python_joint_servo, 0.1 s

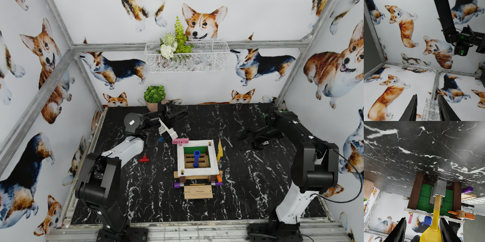R joints -5 103 80 -67 -44 73, 342 -219 142, 6 68 -73, -97 -13 -20, 46. L joints -16 98 63 75 65 53, 346 41 381, 5 -97 25, 0 -25 -97, 28. Camera -130 61 891, 64 -1 -76, -3 -100 -1
right.servo_j([-0.094, 1.802, 1.405, -1.162, -0.761, 1.278])
right.gripper.move(0.046)
left.servo_j([-0.272, 1.718, 1.094, 1.305, 1.138, 0.928])
left.gripper.move(0.028)

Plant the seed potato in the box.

right.servo_j([-0.100, 1.830, 1.453, -1.136, -0.532, 1.199])
right.gripper.move(0.050)
